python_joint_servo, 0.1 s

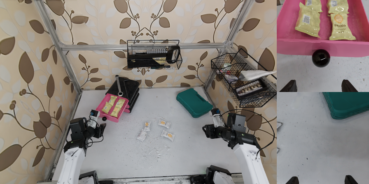R joints -19 47 42 -48 -15 -19, 235 -339 180, 64 5 -76, 8 -100 0, 55. L joints 13 53 29 -15 28 20, 294 291 166, 78 -30 -55, -36 -93 1, 56. Camera -127 76 870, 69 -2 -72, -4 -100 0
right.servo_j([-0.327, 0.812, 0.736, -0.832, -0.256, -0.324])
right.gripper.move(0.055)
left.servo_j([0.224, 0.920, 0.510, -0.262, 0.483, 0.343])
left.gripper.move(0.056)

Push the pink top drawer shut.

left.servo_j([0.216, 0.922, 0.501, -0.236, 0.482, 0.344])
